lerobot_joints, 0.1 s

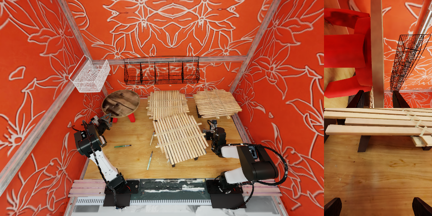R joints 5 82 17 38 9 -3, 356 -296 72, 89 -7 -46, -2 -99 11, 93. L joints 35 116 43 75 54 -89, 437 442 146, 94 -33 2, -3 -2 100, 38. Camera -159 35 909, 66 2 -75, 0 -100 -3
{"right_j1.pos": 5.3, "right_j2.pos": 82.2, "right_j3.pos": 17.0, "right_j4.pos": 37.9, "right_j5.pos": 9.2, "right_j6.pos": -2.9, "right_grip.pos": 100, "left_j1.pos": 34.6, "left_j2.pos": 116.4, "left_j3.pos": 43.2, "left_j4.pos": 74.9, "left_j5.pos": 54.4, "left_j6.pos": -89.3, "left_grip.pos": 41}

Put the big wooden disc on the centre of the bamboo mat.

{"right_j1.pos": 5.3, "right_j2.pos": 82.2, "right_j3.pos": 17.0, "right_j4.pos": 37.9, "right_j5.pos": 9.2, "right_j6.pos": -2.9, "right_grip.pos": 100, "left_j1.pos": 34.8, "left_j2.pos": 115.2, "left_j3.pos": 43.6, "left_j4.pos": 71.9, "left_j5.pos": 54.6, "left_j6.pos": -89.0, "left_grip.pos": 0}
